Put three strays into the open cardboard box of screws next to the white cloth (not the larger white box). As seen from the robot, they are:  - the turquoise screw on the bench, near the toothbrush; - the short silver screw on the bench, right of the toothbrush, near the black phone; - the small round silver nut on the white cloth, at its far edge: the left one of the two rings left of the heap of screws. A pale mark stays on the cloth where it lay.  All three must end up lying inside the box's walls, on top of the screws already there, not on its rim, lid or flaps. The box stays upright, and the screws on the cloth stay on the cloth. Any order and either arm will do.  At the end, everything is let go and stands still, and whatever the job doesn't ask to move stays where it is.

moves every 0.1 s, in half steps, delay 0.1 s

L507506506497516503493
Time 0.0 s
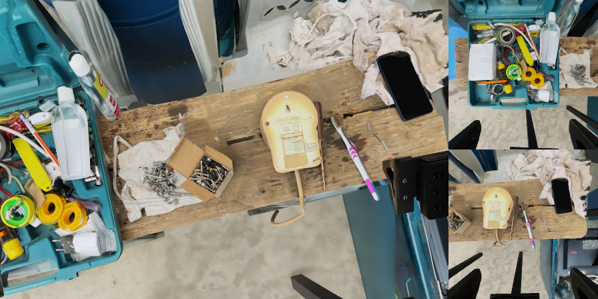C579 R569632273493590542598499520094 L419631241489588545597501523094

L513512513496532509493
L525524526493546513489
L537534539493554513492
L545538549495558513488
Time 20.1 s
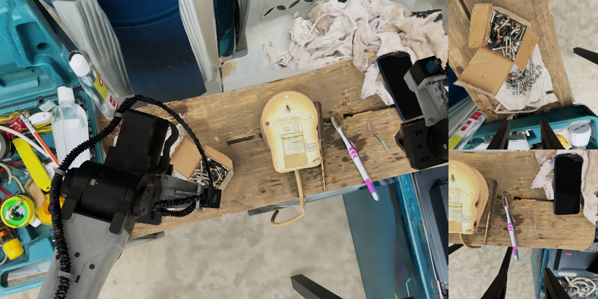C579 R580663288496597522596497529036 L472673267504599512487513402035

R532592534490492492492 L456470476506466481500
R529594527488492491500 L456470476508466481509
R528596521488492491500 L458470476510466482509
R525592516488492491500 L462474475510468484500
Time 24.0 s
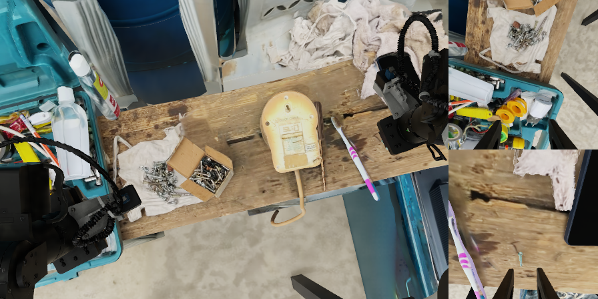C579 R586697295504600505592494539025 L450663254510597522544516412050

L500500508
L500500508
R501504494 L500500508
R500510492496500501500 L500500508
R502514490496500501500 L500500508
R504514493496500501500 L498500508
R504514493494500501500 L499500506
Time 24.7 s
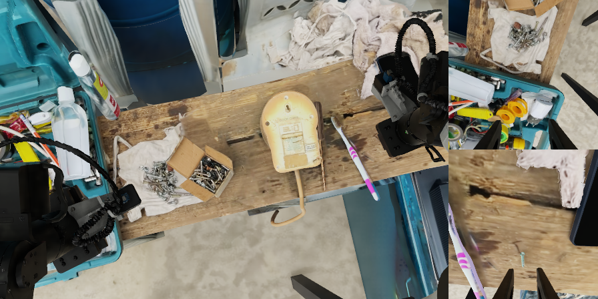C579 R586699294504600502592495540025 L450663255510597523544516412050

R503514495 L499500504
R505514495496500501500
R505512495496500501500
R505510497
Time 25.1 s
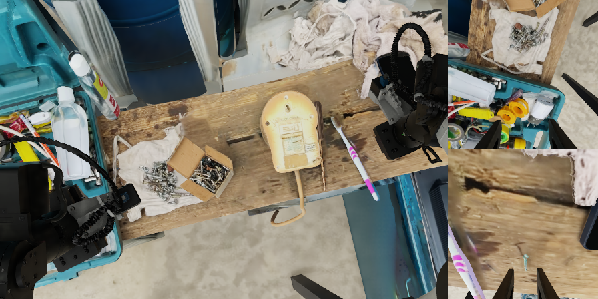C579 R586701293504600500592497540025 L450663255510597524544517412050

R505510497496502501500
R505512497
R505510497
R505510497496502501500
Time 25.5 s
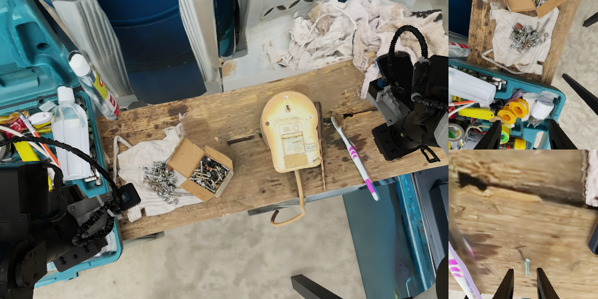C579 R586703292503600497591498541025 L450663255510597524544517412050

R504512499
R504510501
R504508501498502502500
R500500500500500500500
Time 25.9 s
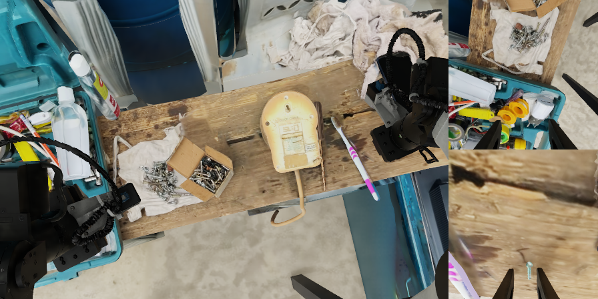C579 R586705291503600495591499541025 L450663255510597524545517412050

hold
R500498500
R500496500
hold
R500496500500500500495
R500496500500500500495
R500496500500500500492
R500496500500500500492
R500496500500500500493
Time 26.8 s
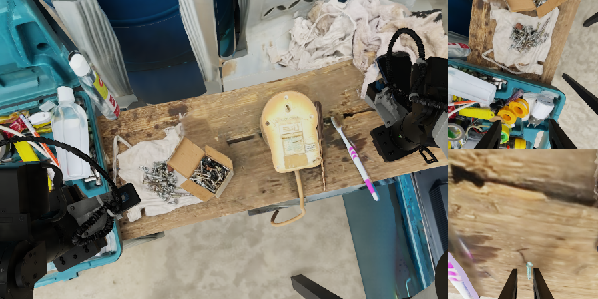C579 R586705291503600496591499541016 L450663255510597524545517412050

R500496500500500500494
R500496500500500500495
R500496500500500500495
hold
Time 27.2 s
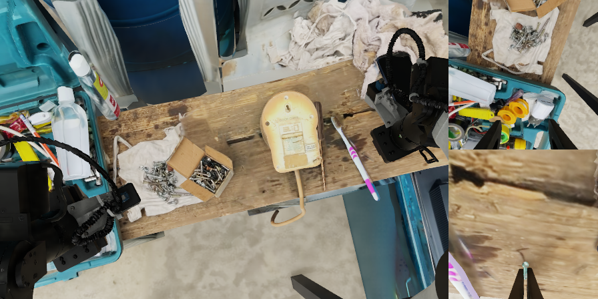C579 R586705291503600495591499541003 L450663255510597524545517412050

hold
hold
hold
R500496500500500500506
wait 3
R500476500
R500454500
R497412503502502500500
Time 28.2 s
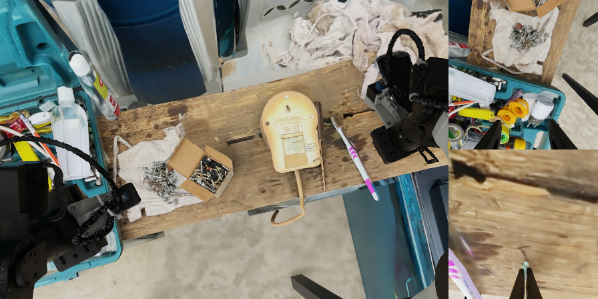C579 R586704290503600494591500541003 L450663255510597524545517412050

R496376507506504499500
R467364501508508500500
R439366489506510499500
R415408475502512500500
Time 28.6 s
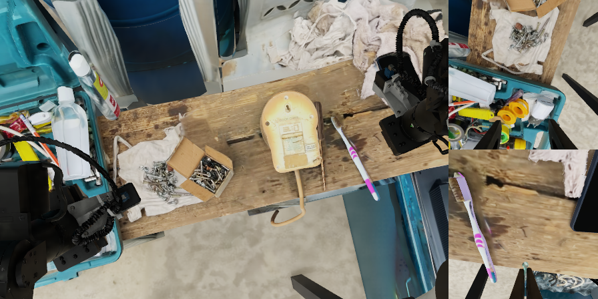C579 R582687292503600496591499541003 L450663255510597524545517412050

R410446470500514500500
R419472470500516500500
R423482477502518500500
R421486477504520501500
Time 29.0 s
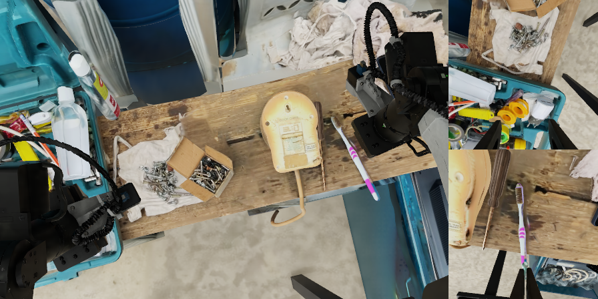C579 R568681289504600494591499541003 L450663255510597524545517412050

R421490477504520501500
R419490476504520501500
R421490478504520501500
R423490479506520501500
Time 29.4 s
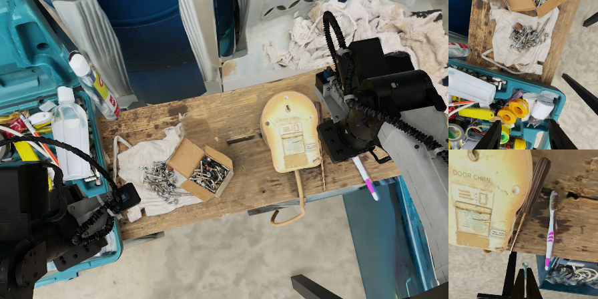C579 R554681286504600493592499539003 L450663255510597524545517412050

R420490480506520501500
R420490482505520503500
R419490486505520503500
R418490490505520503500
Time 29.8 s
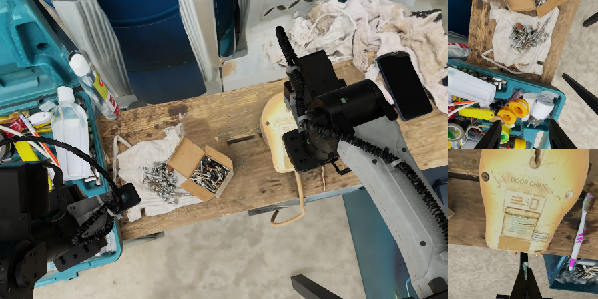C579 R540681282505600493593498536003 L450663255510597524545517412050

R413490495505520503500
R413496497503518503500
R413504493502518502500
R414506491500518502500
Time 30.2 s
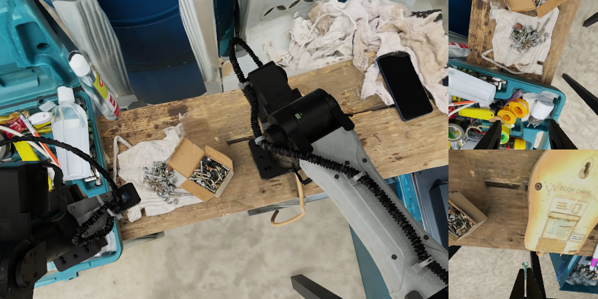C579 R525679279504600496594498534003 L450663255510597524545517412050

R416504492500520502500
R413508493500520502500
R416514492500520502500
R424516491500518502500
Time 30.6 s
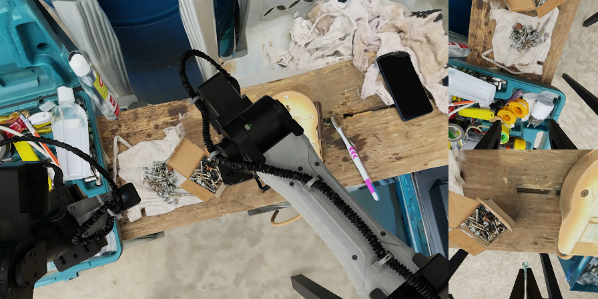C579 R513679277504600496595498531003 L450663255510597524545517412050

R444514496500516502500
R459522499500516502500
R469528503500516502500
R472532504500514502500
